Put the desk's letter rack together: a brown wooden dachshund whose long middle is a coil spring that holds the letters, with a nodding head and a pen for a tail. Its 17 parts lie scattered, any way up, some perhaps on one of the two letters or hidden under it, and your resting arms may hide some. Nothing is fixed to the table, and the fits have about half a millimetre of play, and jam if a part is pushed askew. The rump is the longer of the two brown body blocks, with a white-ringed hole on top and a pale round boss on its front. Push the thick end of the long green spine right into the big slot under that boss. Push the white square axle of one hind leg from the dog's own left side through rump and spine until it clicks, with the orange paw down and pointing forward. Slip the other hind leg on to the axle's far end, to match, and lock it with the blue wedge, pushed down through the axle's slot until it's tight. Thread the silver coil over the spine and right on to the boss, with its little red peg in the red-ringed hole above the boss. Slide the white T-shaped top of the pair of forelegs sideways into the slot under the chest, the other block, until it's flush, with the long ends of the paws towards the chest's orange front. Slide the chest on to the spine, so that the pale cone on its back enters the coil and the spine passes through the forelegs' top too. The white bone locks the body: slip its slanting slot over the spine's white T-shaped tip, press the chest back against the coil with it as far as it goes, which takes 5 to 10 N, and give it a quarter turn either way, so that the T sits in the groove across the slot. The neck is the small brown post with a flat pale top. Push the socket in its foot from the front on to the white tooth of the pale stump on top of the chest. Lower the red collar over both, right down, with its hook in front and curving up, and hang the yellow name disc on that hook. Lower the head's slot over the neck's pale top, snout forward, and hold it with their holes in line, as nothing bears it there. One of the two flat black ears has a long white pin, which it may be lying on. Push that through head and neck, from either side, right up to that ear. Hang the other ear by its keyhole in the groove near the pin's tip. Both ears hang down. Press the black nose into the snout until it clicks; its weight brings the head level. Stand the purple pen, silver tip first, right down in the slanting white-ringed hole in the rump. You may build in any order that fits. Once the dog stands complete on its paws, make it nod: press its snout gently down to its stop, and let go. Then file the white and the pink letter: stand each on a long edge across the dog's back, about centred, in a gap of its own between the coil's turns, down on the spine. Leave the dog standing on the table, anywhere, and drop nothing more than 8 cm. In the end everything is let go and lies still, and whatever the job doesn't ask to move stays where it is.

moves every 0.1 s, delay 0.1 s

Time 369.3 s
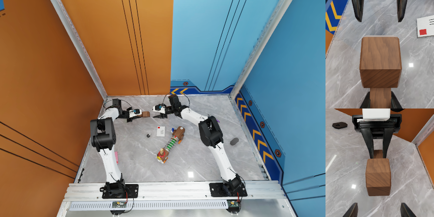C552 R479698396407537507492463593056 L456705397578555531509538408022

R497500497 L501501497
hold
R501499501
R502500501
R502500501
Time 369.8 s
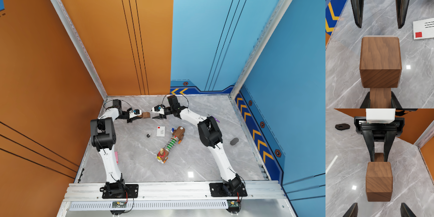C552 R477698395407537506491462592056 L457705396578555529509537407022

R502500501
hold
R495503501
R489505500
R483508502
R478510502
R477511502
R479510503
R483509504499503498500
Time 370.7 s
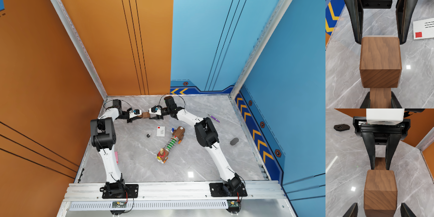C552 R470700395407536504489461591056 L457705396578555529509537407022

R486508505499503498500
R489508504498503498500
R491509503497503498500
R494509502496503498500
R496508502496503498500
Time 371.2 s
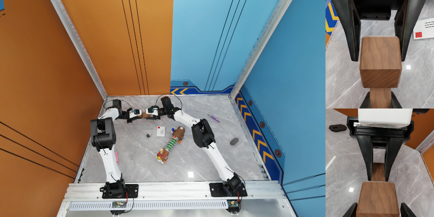C552 R466701396406535505489460591056 L457705396578555529509537407022

R498507501497503498500
R499505502497503498500
R499505501498503498500
R499505501498502498500
R499505501498502498500
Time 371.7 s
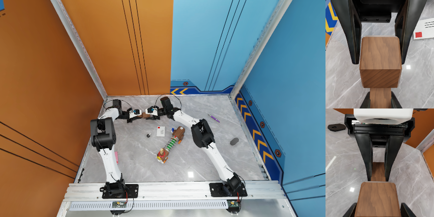C552 R465702396407536505490461591056 L457705396578555529509537407022

R499504500
R500503501
hold
hold
hold
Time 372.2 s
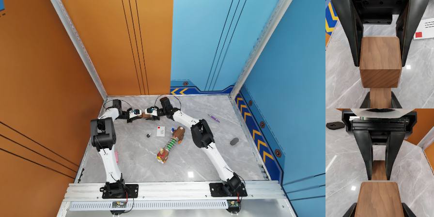C552 R465703396407537506491462592056 L457705396578555529509537407022

hold
hold
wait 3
R500499500500500500460
R500499500500500500460
R500500500500500500463
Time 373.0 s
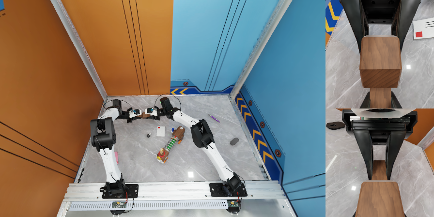C552 R465703396408537506491462592038 L457705396578555529509537407022

R500499500500500500463
R500499500500500500463
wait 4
L500500500500500500514
L500500500500500500513
L500500500500500500512
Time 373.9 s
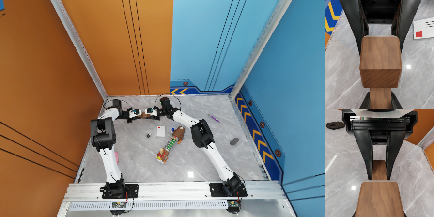C552 R465704396408538506491463593038 L457705397578555530509537408034

R499496501
R499493501 L500501498
R499493501502499502490 L500501498
R504488500501500502490
R509482499500500502490 L500501499
R520468491497501501490 L498498498
R531452481493501501490 L496495497
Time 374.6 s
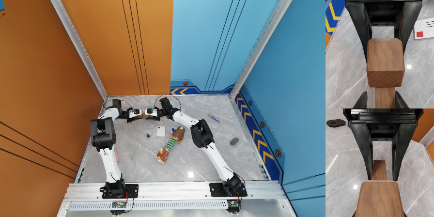C552 R466706395408539506491465593038 L457705396578555529509536407035

R538434466489501501490 L493490497
R538421455487500503490 L489484498
R529421438484499504490 L485477496
R521428428481498505490 L485471492502499502500
R515442419478498504490 L496472481495496504500
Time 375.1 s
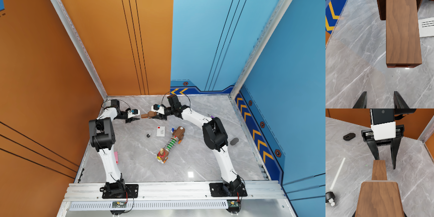C552 R480687385409542506496479598038 L454703395578555529509536407035

R511454416476498502490 L507475471489494506500
R514466414475499501490 L515487464483490508500
R518471415476501500490 L520500460477486509500
R524481418477503499490 L520511460475482510500
R526487422479505499490 L515516463476479511500
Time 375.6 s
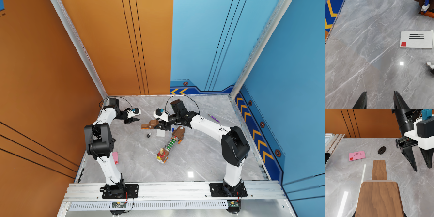C552 R485674354409542494497507600038 L458695385573562528515526405035

R526495434482507498490 L510516466479477511505
R524500446486508498490 L507515470482475512505
R517500466491507500490 L505515473485473511506
R513499478495506501490 L504516474486472511500
R507496491499504502490 L501516476489471510500
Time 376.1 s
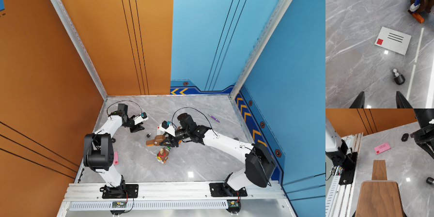C552 R494675329411545490504530595038 L466700368558578525537503407042

R504494495501503502490 L498516478491470509500
R502492497502501503490 L496516482494472508505
R502492497503500503490 L495515487496473507505
R502492496503500503490 L496516494498476506500
R502492496503500503490 L497517498499479505500
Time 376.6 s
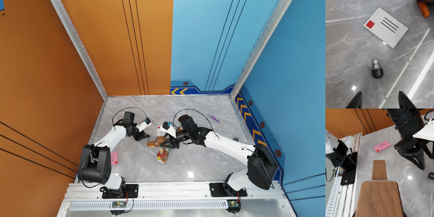C552 R495675329411546491507532595038 L468706359545585529559497419047

R502492496503500503490 L498516504501484504500
R501494498503500502490 L499515509502489503500
R500497499 L499510511503492502500
L498510509502495502500
R500503500 L497510505501496503500
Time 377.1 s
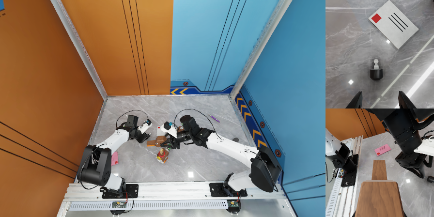C552 R495673328410543492506529596038 L469710359539585534569498427047

R501502500 L497510502501497503500
L497509501500497503500
L497508500500497503500
L497508501500497503500
L497508501500497503500
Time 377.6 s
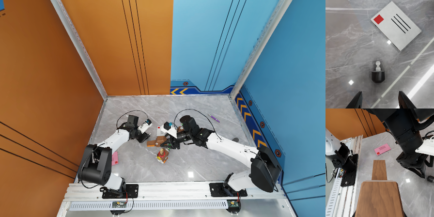C552 R495673328410543493506529596038 L469710360538585535570499428047

L497507500500498503500
L497504500
L498501501
hold
hold
